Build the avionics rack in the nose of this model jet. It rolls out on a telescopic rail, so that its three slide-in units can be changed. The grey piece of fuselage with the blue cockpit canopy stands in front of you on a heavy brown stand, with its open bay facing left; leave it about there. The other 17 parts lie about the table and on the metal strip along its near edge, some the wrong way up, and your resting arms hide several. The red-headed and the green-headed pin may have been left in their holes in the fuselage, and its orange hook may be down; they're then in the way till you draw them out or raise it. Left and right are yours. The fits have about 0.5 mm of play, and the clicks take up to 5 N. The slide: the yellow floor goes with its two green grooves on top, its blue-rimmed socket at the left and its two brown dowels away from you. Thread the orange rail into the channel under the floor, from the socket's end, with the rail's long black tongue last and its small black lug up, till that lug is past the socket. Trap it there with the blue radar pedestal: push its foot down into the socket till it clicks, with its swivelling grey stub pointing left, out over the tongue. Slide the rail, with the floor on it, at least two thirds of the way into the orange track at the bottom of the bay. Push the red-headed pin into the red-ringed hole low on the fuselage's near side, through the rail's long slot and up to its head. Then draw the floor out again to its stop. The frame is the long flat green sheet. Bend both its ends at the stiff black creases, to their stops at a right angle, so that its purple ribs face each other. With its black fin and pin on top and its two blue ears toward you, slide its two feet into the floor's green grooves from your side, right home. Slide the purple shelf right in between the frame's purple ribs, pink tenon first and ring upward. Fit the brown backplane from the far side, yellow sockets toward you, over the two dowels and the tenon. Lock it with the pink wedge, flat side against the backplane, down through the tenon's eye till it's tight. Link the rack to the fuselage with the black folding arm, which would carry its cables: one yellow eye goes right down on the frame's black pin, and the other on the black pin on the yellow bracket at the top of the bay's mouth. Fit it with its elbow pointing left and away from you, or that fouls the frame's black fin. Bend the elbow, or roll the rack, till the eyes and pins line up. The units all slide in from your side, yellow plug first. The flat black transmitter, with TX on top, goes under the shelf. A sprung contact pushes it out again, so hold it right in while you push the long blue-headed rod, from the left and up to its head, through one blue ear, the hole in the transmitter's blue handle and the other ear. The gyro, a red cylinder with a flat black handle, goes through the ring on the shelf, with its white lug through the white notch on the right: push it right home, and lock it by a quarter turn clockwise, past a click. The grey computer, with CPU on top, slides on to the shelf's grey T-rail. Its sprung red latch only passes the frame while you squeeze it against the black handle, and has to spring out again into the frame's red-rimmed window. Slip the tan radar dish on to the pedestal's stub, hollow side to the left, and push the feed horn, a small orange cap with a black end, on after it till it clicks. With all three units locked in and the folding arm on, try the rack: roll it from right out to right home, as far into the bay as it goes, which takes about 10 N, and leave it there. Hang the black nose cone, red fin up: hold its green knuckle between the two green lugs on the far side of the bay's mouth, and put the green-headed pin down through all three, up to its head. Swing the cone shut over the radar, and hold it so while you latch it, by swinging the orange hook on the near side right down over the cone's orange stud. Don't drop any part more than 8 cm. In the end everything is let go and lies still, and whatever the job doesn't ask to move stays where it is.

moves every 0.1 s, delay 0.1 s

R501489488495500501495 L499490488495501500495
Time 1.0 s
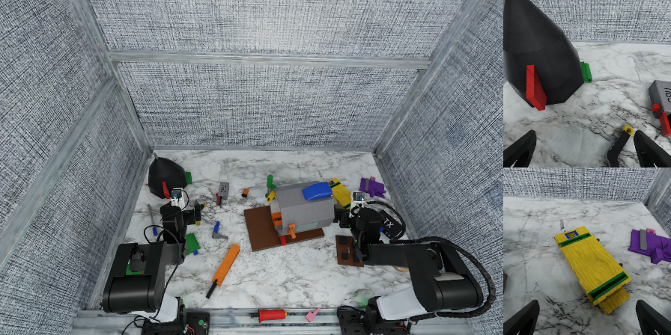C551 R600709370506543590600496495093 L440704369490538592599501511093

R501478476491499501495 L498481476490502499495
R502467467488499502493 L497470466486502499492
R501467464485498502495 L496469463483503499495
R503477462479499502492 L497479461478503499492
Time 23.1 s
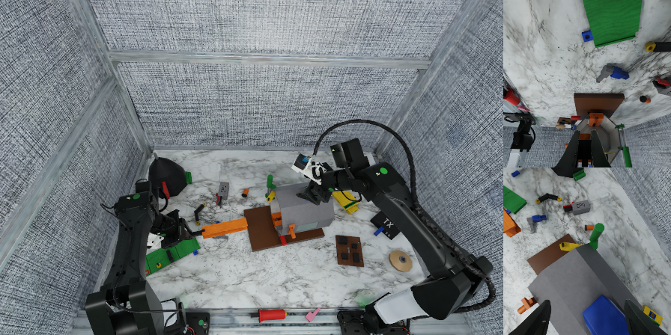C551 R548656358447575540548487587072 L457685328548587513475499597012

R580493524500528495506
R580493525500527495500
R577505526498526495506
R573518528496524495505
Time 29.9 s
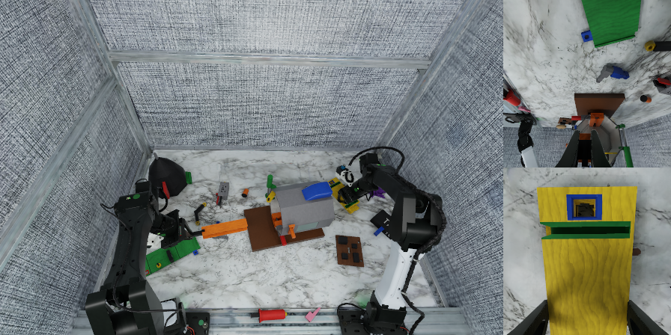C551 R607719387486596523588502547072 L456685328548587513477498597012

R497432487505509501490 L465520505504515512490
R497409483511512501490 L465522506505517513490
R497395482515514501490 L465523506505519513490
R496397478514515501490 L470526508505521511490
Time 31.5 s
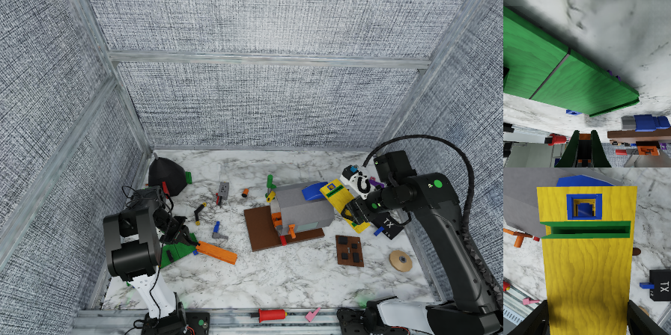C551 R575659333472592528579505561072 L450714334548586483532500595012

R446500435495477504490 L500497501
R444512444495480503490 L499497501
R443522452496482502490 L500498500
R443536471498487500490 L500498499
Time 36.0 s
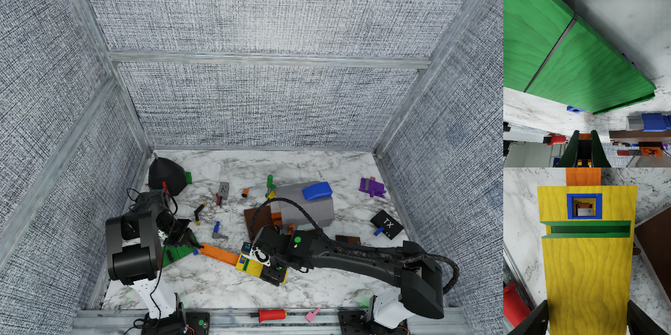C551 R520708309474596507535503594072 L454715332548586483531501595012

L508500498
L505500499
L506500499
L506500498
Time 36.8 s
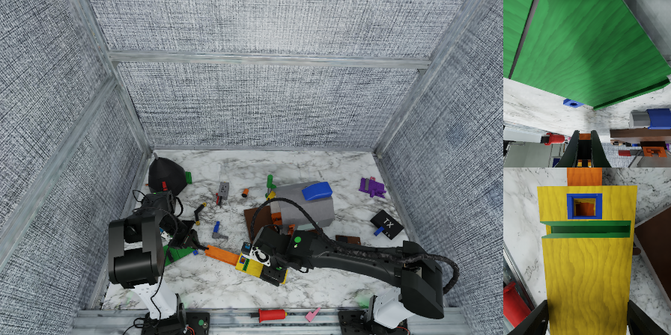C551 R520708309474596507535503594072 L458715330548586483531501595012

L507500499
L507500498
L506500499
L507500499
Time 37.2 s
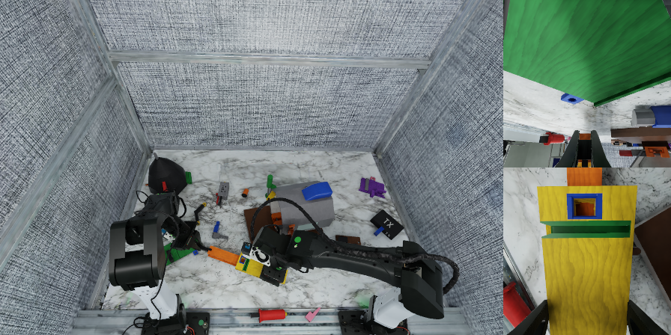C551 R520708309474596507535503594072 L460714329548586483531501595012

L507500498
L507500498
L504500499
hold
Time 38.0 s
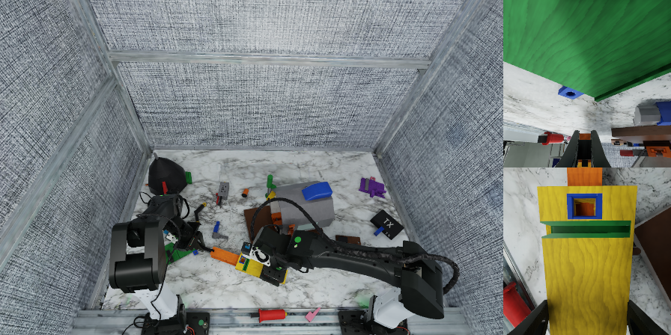C551 R520708309474596507535503594072 L463714329548586483531501595012

L505501499
L507500498
L508500498
R497499501 L509500497
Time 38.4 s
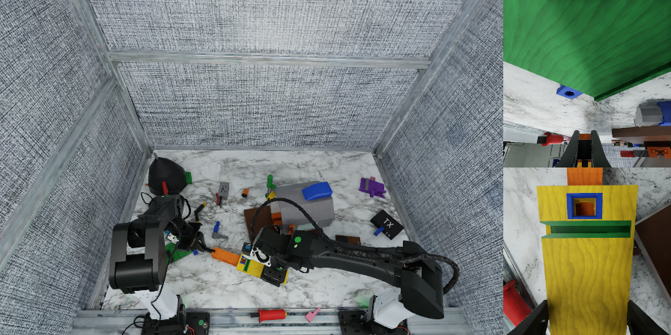C551 R521708309476597507535503594072 L464715329547586484531501595012

R496499502 L510500496
R494498502 L510500496
R493498503502500503500 L511499495
R495499502 L511499495
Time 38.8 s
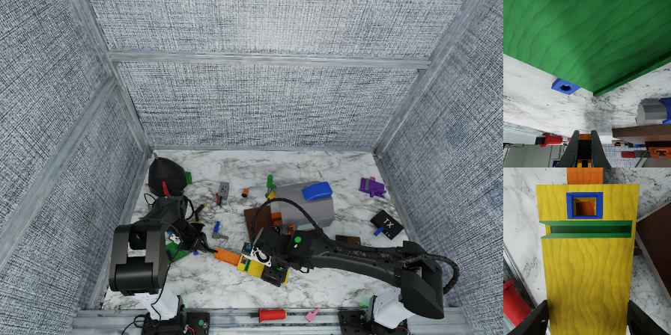C551 R520708309475597507535502594072 L466715328547587484532500595012

L508500496
R504502499 L507500497
R505502498 L507501498
R505502498 L507501498
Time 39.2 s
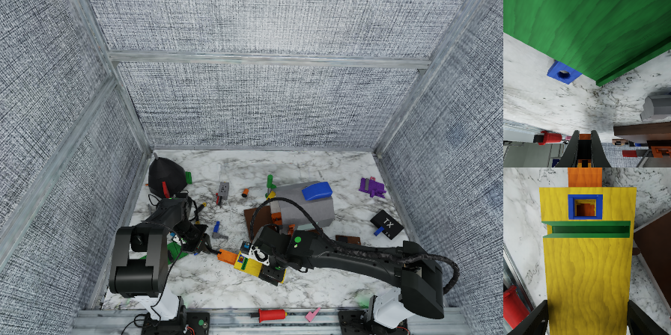C551 R519707310472596508535503594072 L469714327548586483531501595012

R505502498 L508500498
R505502498 L508500498
R504501499 L507500498
R503501499 L507500498
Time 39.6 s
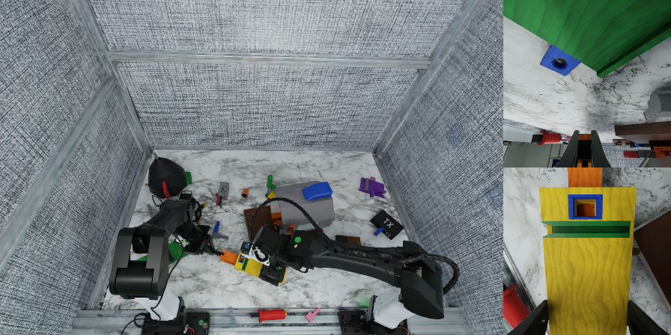C551 R519707310473596507535503594072 L472715326547586483531501595012

R502501499 L508500497
L508500498
L509500497
R498499501 L509500497
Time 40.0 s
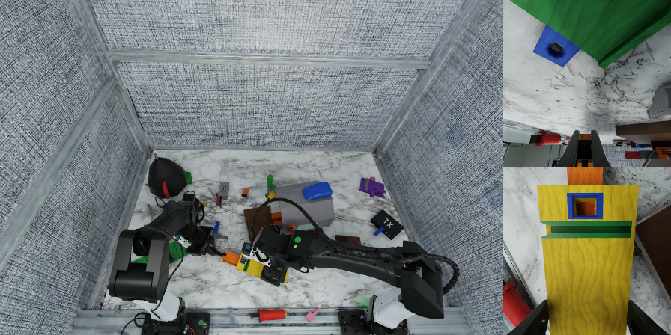C551 R521708309475597507535503594072 L474715325547587484531501595012

R497499501 L508499497
R497499501 L508499497
R498499501 L509500497
R498499501 L508500497
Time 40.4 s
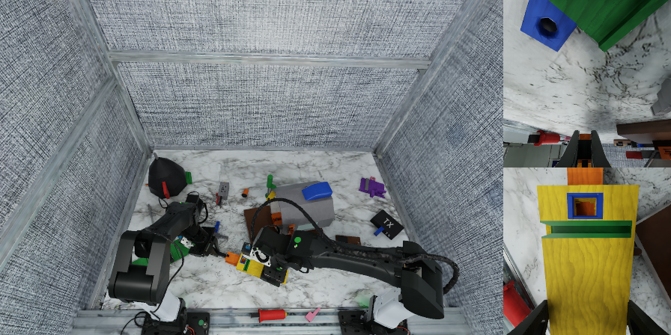C551 R521708309475597507535502594072 L476715324547587484531501595012

R498499501 L508500497
R498500501 L508500497
L508500497
L509500496
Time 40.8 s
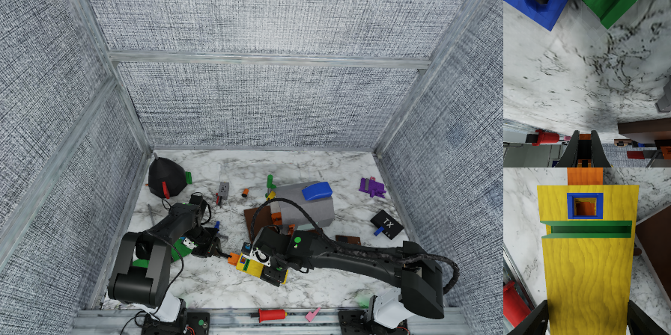C551 R520708309475596507535502594072 L479714324547587484532501595012

L509500497
L508500497
L508500497
L509500497
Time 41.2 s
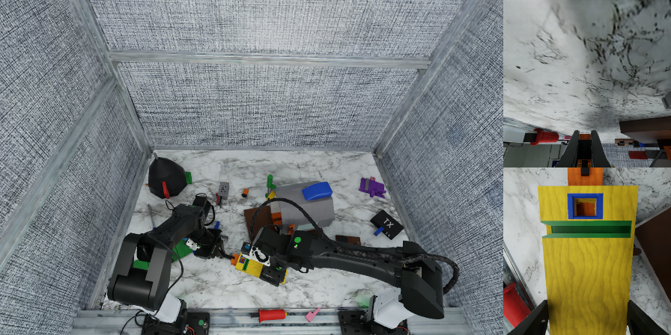C551 R520707309474596507535502594072 L481714323547587484532501595012

L508500497
L509500497
L508501497
L508501498
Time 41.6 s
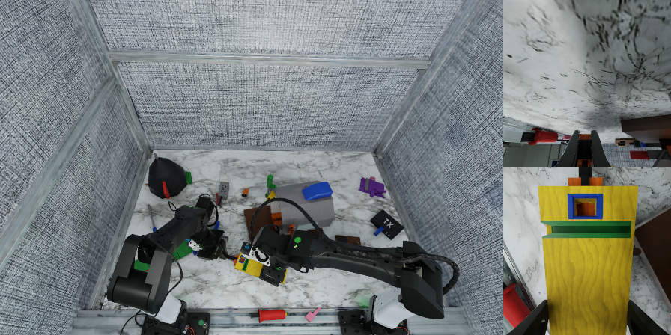C551 R520707309474596507535502594072 L484714322547587484532501595012

L508500498499500499500
L509500497
L508500497
L509500497
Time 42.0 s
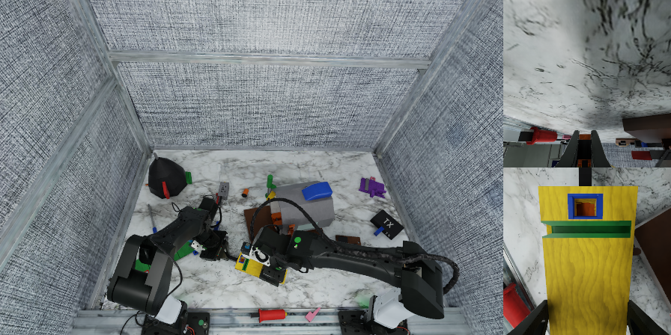C551 R520707309474596508535502594072 L486714321547587483532501595012

L509500497
L508500497
L508500497
L509500497
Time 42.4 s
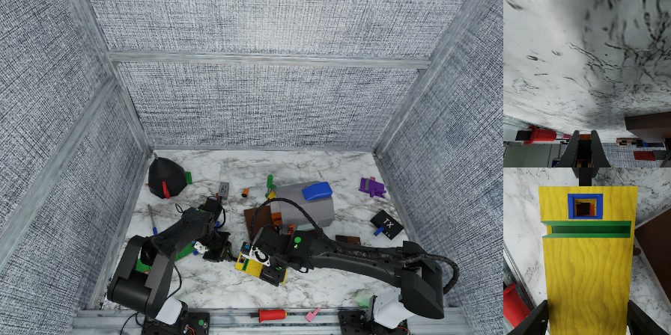C551 R520707309474596507535502594072 L488714320547587483532501595012

L509500497
L509500497
L509500498
L508500498
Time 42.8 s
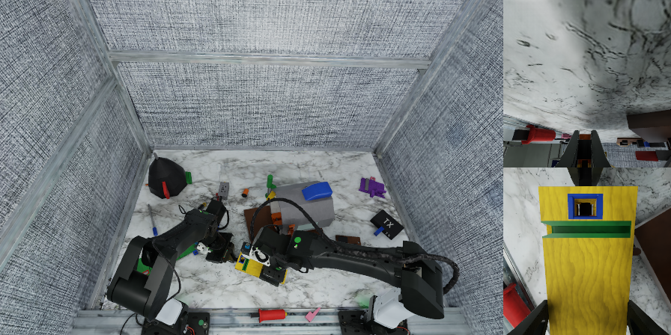C551 R520707309474596508535502594072 L491714319547587483532501595012

L508500498
L508500497
L508500497
L506500498
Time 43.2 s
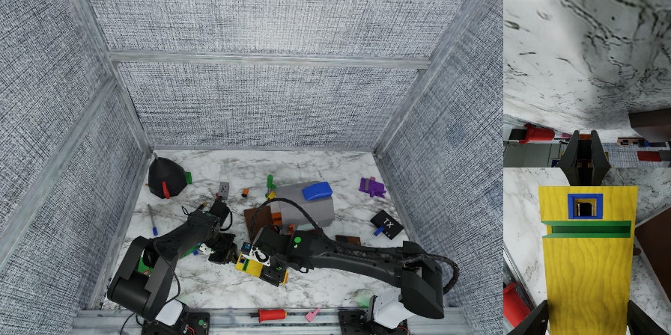C551 R520707309474596507535502594072 L493715319547587483532501595012

L503500500
hold
hold
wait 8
R500500500500500500490 L501500500499500500490
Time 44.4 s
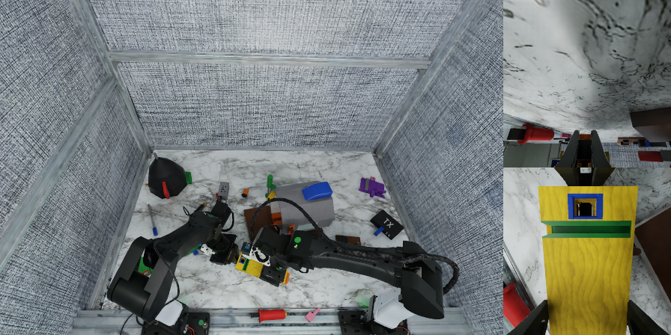C551 R520707309474596507535502594072 L494715318547587483532501595012

hold
hold
hold
hold
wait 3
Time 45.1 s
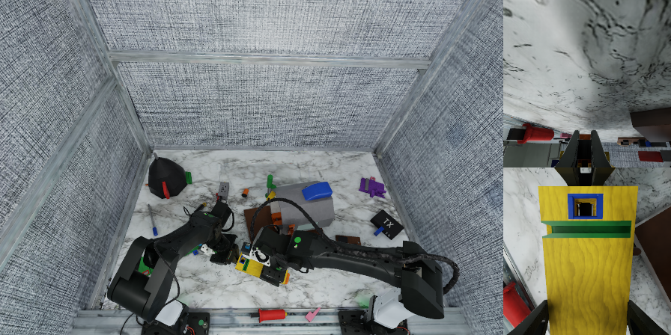C551 R520708309474596507535502594072 L494715318547586483532501595012

hold
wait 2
L500500500
L500500500500500500514
L500500500500500500506
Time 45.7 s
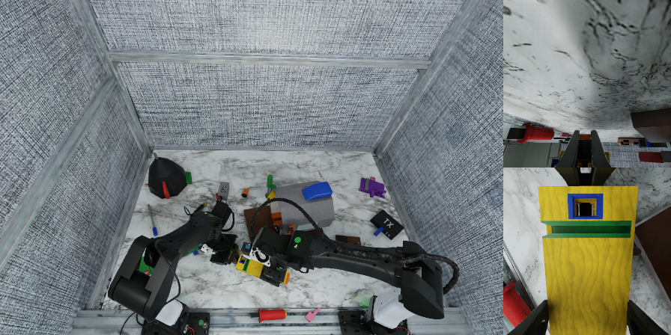C551 R520708309474596507535502594072 L494715318547586483532502595012

hold
hold
hold
hold
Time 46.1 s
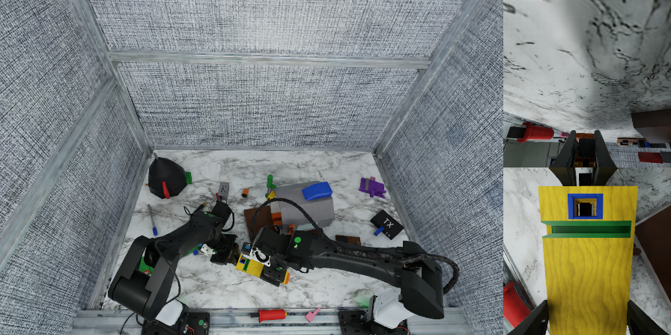C551 R520708309475596508535502594072 L494715318547586482531503595018

hold
L495492503
L491483505
L487476506
L484472506
R501500498 L486479502
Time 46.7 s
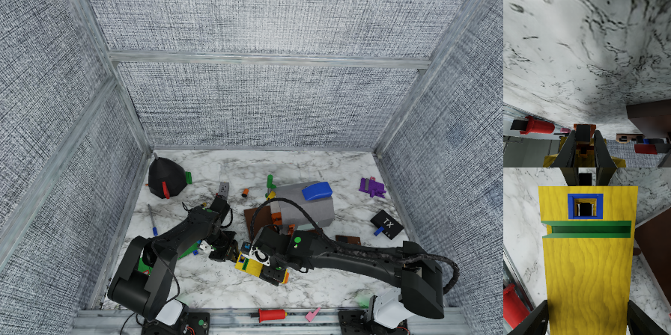C551 R519707310473596509535502594072 L493709320548586482531503595018

R504501497 L489488498
R504501497 L492496496
R505501498 L493498498
R504501498 L493498501502500502500
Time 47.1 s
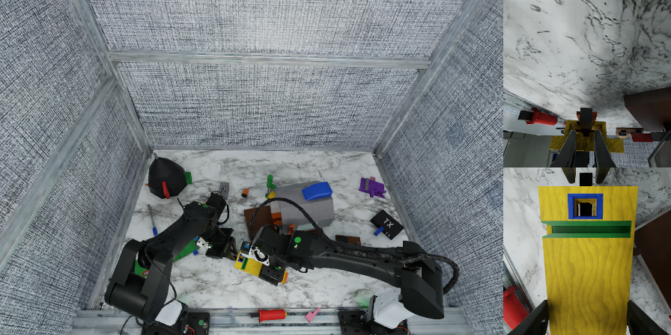C551 R519707310473596509535502593072 L491707320548585480532504595018

R504501498 L494498501503500502500
R502501498 L494498502503500502500
L495500502
L496502501
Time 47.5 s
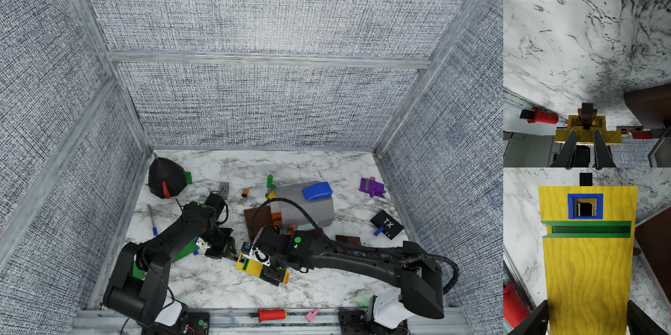C551 R520707310474596508535502593072 L491706320549585482532502595018

L497503501
L498502500
L499502500
hold
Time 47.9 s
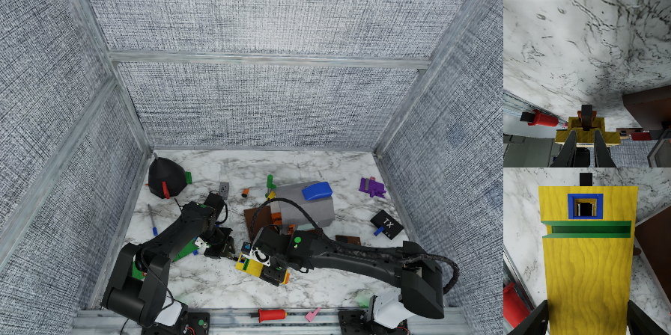C551 R520708310474596508535502593072 L490706320547586482532502595018

hold
hold
L482496510507509506500
L463492520514519512500
R501499506499492500490 L448487529521526517500
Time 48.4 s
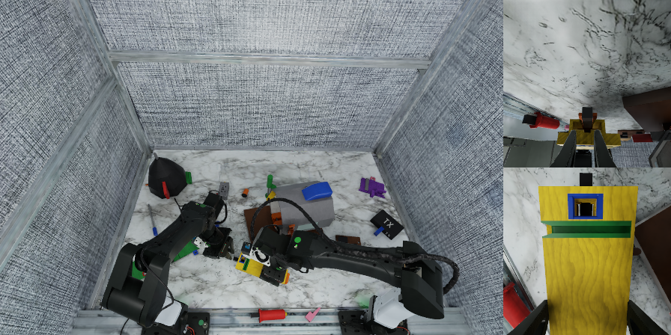C551 R520708310474596508535502593072 L487706321544588484535500594018

R503498511499484500490 L442486532523532520500
R497508501500473500490 L439488528523535523500
R491520490501465500490 L438487528523536524500
R490519485501471500490 L438485530524537524500
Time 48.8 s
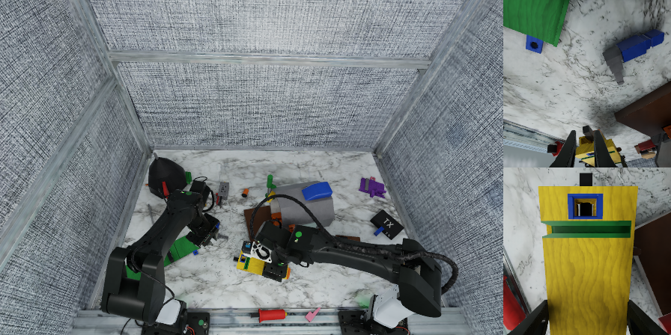C551 R521708312474596505523502597072 L471701331526597496559488580018

R492515486500480501490 L437482533525537524500
R496508491499489501490 L438480537527537524500
R498505494499493501490 L439479542528538525500
R499505495499495501490 L440478545529538525500
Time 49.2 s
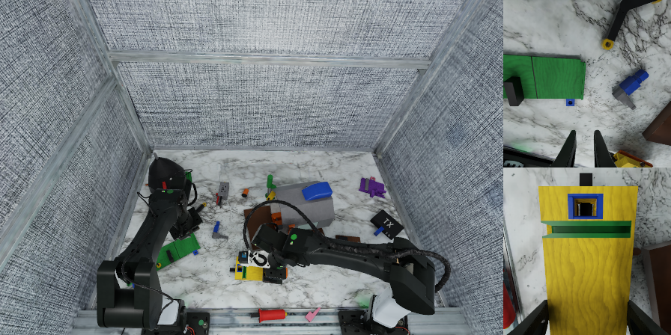C551 R519711310473596501506501600072 L453698337507599512583488555018

R500505495499496501490 L440479545529538526500
R500505495499497500490 L459486534521529520500
R501503496 L478489526514520514500
R500501498 L493491520510513508500
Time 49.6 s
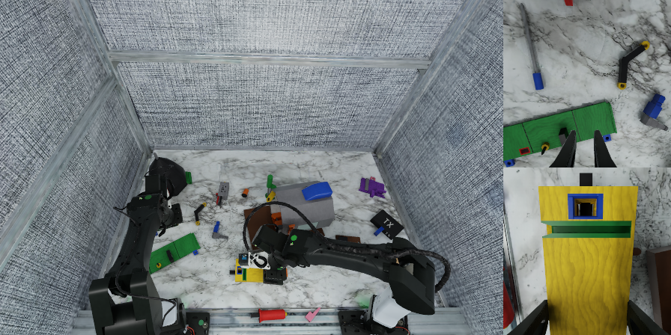C551 R519712309473596499503501600072 L436694345496595532596495527018

L497493515508507505500
L498494513507504504500
L499495511506503503500
L498494510505501502500
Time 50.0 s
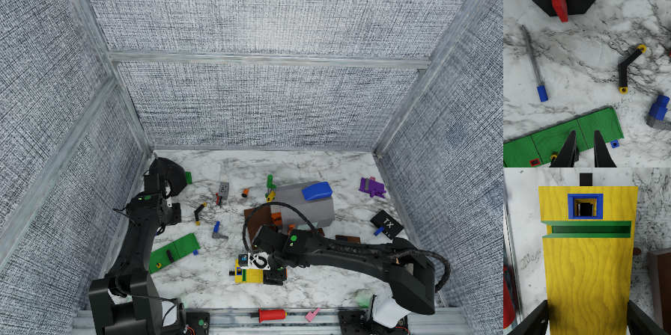C551 R519712309473596499502502600072 L435694347495593536598498519018

L498495507504500501500
L499497504
L499498502
hold
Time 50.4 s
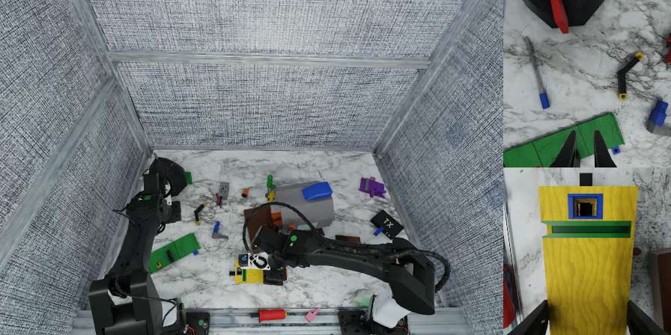C551 R519712309473596499502502600072 L435692349494592540598499518018

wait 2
R500503500
R500506500
R500507500
R499507501
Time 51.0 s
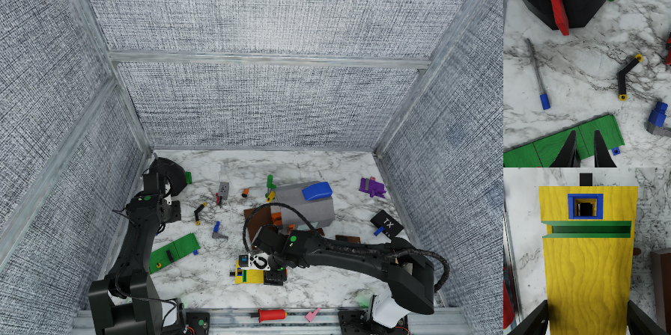C551 R519713308474596499502502600072 L435692349494591540598499518018

R498507501
R497505502
R498505501
R500504501
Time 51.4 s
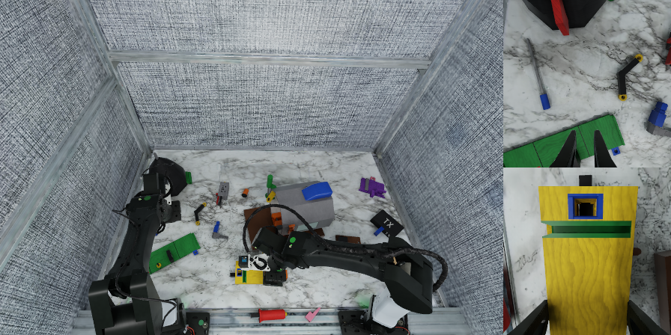C551 R519715309473596499502502600072 L435692349494591540598499518018

R501504500
R501504500
R501504500
R501504500
R501504500
R500500500
hold
R500499500
R501498500
R501497500
R501497500
R502496500
R502495500
R502494500
R502493500
R503492500
R503491500
R503491500
R503491500500500500517
R503491500500500500517
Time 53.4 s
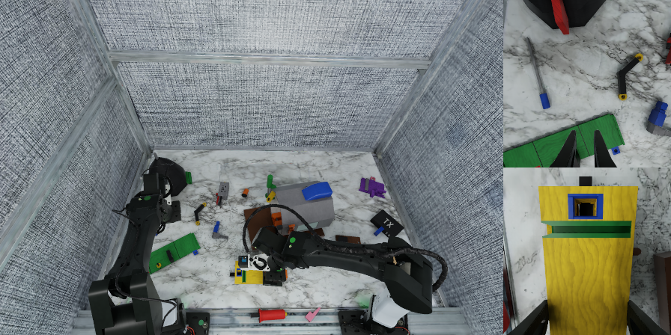C551 R518715309472596499502502600074 L435692349494592540598499518018

R503491500500500500512
R502491501
R500490502
R498491502
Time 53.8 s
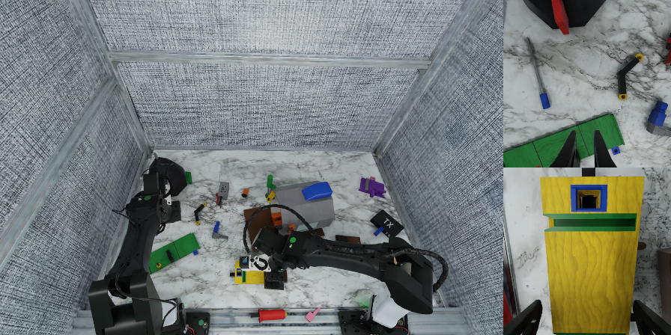C551 R520715308474597498502503600087 L435692349494592540598499518018

R500484502
R504479501
R507473500
R509471499
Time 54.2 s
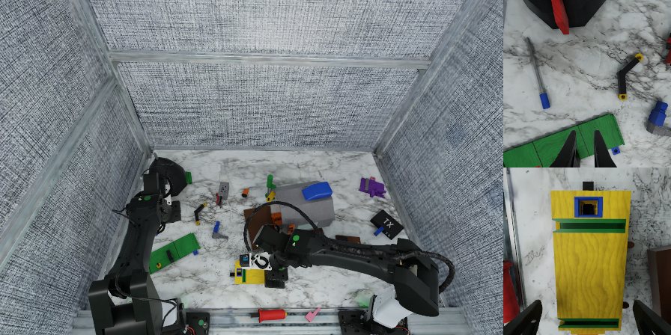C551 R519709308472596499501501600087 L435692349494592540598499518018

R509482499
R508494500
R507503500498501497500
R504505501
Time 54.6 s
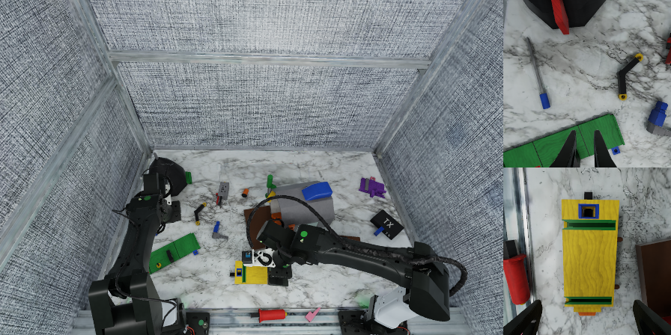C551 R521702308471596499501501600087 L435692349494592540598499518018

R502505501
R501504502
R500504502
R500504501
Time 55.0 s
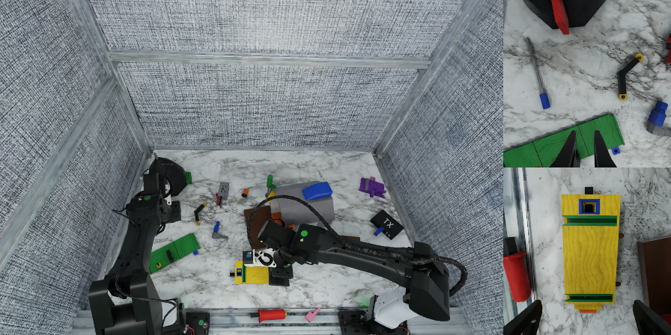C551 R522702308472596499501501600087 L435692349494592540598499518018

R500504500
R499504500
R500503500
R500502500
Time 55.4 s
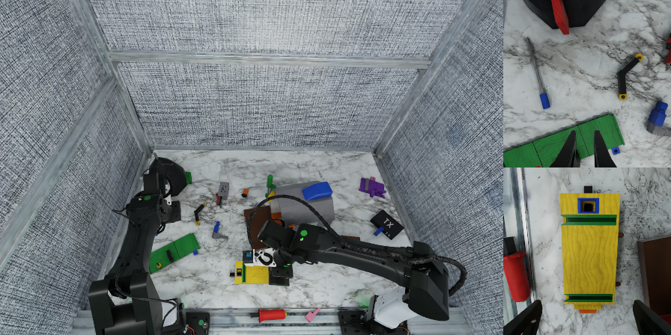C551 R522703308473596498501502600087 L435692349494592540598499518018

hold
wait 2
L523513503493506500506
L546525506486511500506
L564535509480515500510
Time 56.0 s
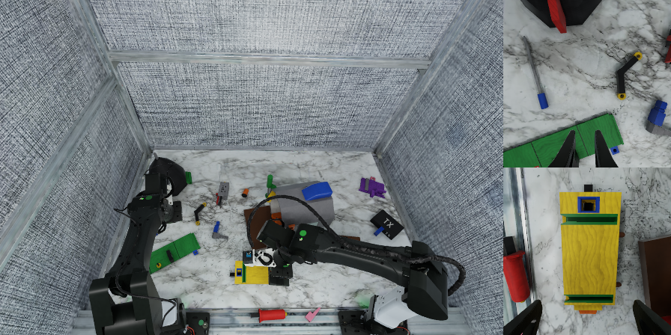C551 R522703308473596498501502600087 L438695350495593537599499515021

L565534510479515501507
L561531510480513502510
L559530508481513502507
L549526504483510502500
